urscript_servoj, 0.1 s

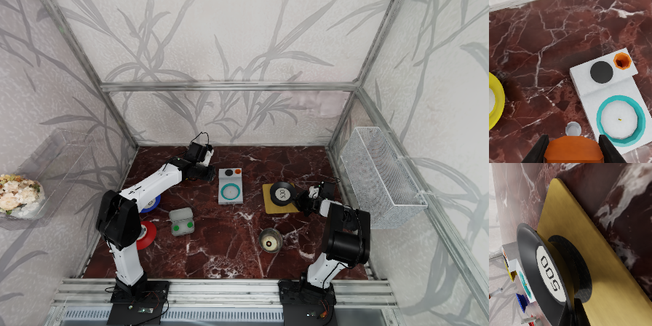R joints -16 98 44 -7 -41 41, 362 -297 43, 53 52 -66, -49 -45 -75, 3. L joints -27 111 91 -37 -3 -9, 449 88 142, 51 -20 -84, -31 -95 4, 44. Camera -107 -85 905, 63 1 -78, 1 -100 -1
servoj([-0.2724, 1.7090, 0.7615, -0.1282, -0.7136, 0.7181]) # right
rq_move(245) # right
servoj([-0.4743, 1.9318, 1.5909, -0.6400, -0.0489, -0.1584]) # left
rq_move(136) # left

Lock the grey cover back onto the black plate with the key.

servoj([-0.2711, 1.7268, 0.7485, -0.1090, -0.7260, 0.7200]) # right
rq_move(255) # right
servoj([-0.5084, 2.0616, 1.7554, -0.6639, -0.0327, -0.1141]) # left
rq_move(255) # left
